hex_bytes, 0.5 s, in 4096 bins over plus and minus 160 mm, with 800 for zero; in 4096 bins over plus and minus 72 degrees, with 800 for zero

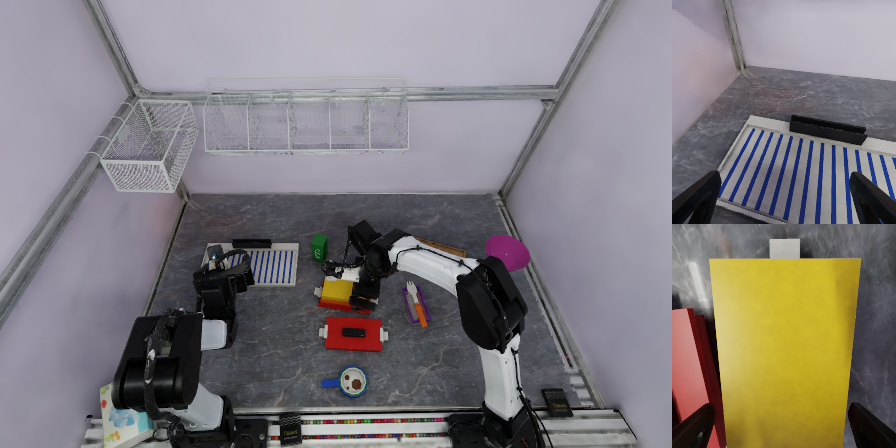R 67 838 452, -27 96 4, 16 0 99, 95. L -293 786 504, -23 30 92, 97 1 24, 95. Camera 894, 1 77 64, 100 -1 0

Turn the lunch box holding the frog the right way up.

7E67EF8A78097F8801016800800800800800800000
